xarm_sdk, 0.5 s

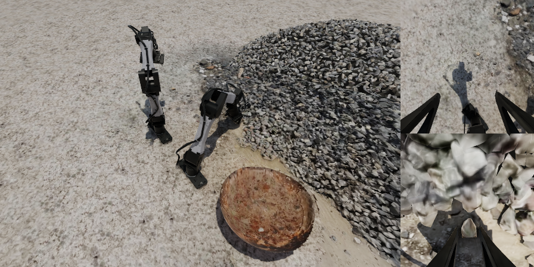R 449 -23 15, 33 -5 -94, -12 -99 1, 34. L 136 428 315, 29 37 -88, 78 -62 0, 92. Camera -350 -758 1087, 38 54 -75, 82 -57 0
right.set_servo_cartesian([449.0, -22.8, 15.1, 179.2, -19.3, -6.8])
right.set_gripper_position(315)
left.set_servo_cartesian([136.3, 428.4, 314.9, -179.7, -28.4, 51.5])
left.set_gripper_position(850)

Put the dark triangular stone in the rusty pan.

right.set_servo_cartesian([449.1, -23.9, 14.7, 179.2, -19.3, -6.8])
right.set_gripper_position(170)
left.set_servo_cartesian([136.4, 428.4, 314.9, -179.7, -28.3, 51.5])
